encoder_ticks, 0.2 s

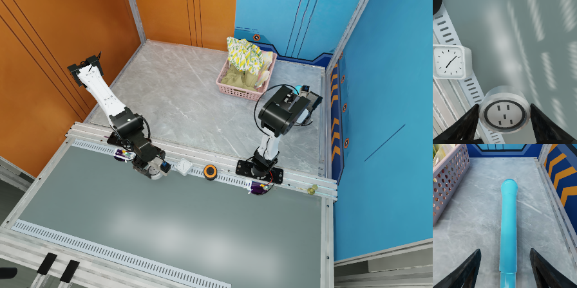R joints -29 84 31 12 -23 -19, 347 -421 63, 80 1 -60, 2 -100 0, 69. L joints -124 70 44 -48 -1 -15, -132 102 71, -13 -24 -96, -94 32 5, 71. Camera -461 -240 888, 52 14 -84, 26 -97 0
1716,3001,2401,2180,1782,1831,69,636,2848,2546,1506,2032,1875,71

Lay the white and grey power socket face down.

1711,2986,2400,2173,1778,1838,70,637,2807,2520,1546,2034,1876,31
